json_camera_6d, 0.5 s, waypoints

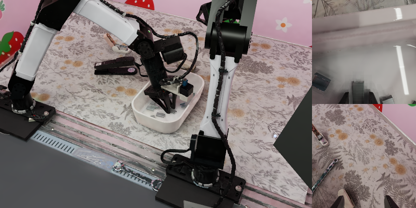R 162 -289 1162, -44 -2 90, 84 -35 40, 48. L 43 10 1123, 33 84 44, -63 54 -56, 24. Camera 795, -2 -73 -69
{"right": {"position": [0.162, -0.289, 1.162], "rotation": [-0.311, -0.935, -0.173, 0.844, -0.355, 0.402], "gripper": 0.048}, "left": {"position": [0.043, 0.010, 1.123], "rotation": [0.706, 0.090, -0.703, -0.627, 0.541, -0.560], "gripper": 0.024}}

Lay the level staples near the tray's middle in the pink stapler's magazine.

{"right": {"position": [0.162, -0.288, 1.163], "rotation": [-0.310, -0.935, -0.171, 0.844, -0.354, 0.403], "gripper": 0.047}, "left": {"position": [0.043, 0.012, 1.124], "rotation": [0.700, 0.095, -0.708, -0.634, 0.540, -0.554], "gripper": 0.015}}
